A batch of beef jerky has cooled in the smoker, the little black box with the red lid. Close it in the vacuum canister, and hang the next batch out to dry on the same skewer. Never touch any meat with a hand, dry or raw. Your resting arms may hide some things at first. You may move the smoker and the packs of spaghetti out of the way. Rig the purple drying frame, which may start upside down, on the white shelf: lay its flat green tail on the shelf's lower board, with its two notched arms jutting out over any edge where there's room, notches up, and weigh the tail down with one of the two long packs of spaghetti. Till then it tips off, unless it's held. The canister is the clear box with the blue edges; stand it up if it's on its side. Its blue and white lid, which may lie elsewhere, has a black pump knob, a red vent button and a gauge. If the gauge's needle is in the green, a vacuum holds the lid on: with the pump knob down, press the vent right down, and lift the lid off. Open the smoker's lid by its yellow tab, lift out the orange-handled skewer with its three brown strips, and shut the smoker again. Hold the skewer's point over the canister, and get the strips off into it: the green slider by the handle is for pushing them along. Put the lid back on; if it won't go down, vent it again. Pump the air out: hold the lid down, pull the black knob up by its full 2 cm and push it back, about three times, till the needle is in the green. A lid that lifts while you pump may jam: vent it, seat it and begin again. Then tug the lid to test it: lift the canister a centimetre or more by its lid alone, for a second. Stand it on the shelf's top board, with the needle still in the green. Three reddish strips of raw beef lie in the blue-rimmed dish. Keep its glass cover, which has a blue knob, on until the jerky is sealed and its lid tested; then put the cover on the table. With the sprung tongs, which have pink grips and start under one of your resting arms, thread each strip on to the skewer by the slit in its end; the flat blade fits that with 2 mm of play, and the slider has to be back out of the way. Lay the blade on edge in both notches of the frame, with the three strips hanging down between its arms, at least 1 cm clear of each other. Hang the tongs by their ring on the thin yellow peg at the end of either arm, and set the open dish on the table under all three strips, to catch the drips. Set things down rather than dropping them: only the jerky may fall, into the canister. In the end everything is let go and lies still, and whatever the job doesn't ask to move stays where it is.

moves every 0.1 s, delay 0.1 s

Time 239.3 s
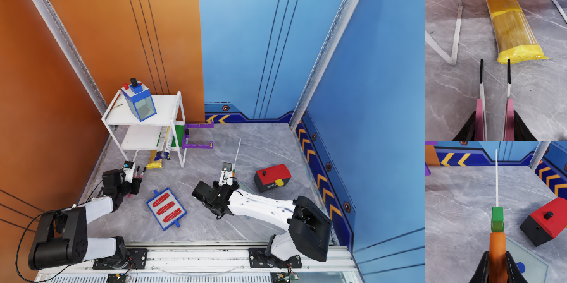C550 R519680352531546583595483474017 L404709367510565576599500487037

R492479510515482489490
R491477510515483491490 L500498498499501501500
R491476511515484492490 L501496497
R491476510514486494490 L502495495498502501500
R491476510512488496490 L503496493496502502500
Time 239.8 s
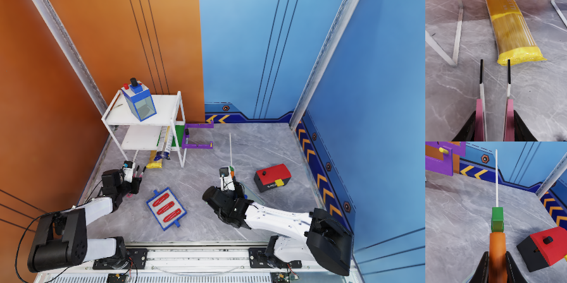C550 R520679352518532593594468493017 L404708367510564576599500487037

R491477510511490499490 L503497491495503502500
R490479508509491501490 L503499492495502502500
R490483506507492503490 L501502493495502501500
R490484505506494505490 L501505494495501501500
R492485505505495506490 L500505496496501501500
